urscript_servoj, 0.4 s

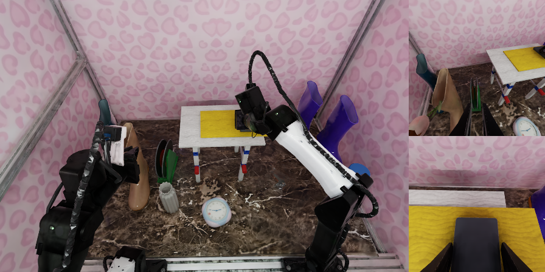R joints 36 105 117 -58 27 23, 430 -96 328, 76 -1 -65, 1 -100 2, 59. L joints -12 44 77 -52 0 0, 229 256 416, 92 -19 -34, -20 -98 -1, 15. Camera -119 55 892, 64 1 -77, -1 -100 -2
servoj([0.6252, 1.8247, 2.0435, -1.0151, 0.4783, 0.4084]) # right
rq_move(93) # right
servoj([-0.2015, 0.7682, 1.3415, -0.9107, -0.0063, 0.0035]) # left
rq_move(214) # left

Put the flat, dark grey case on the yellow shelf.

servoj([0.6255, 1.7903, 1.9421, -0.9233, 0.4755, 0.4115]) # right
rq_move(203) # right
rq_move(213) # left
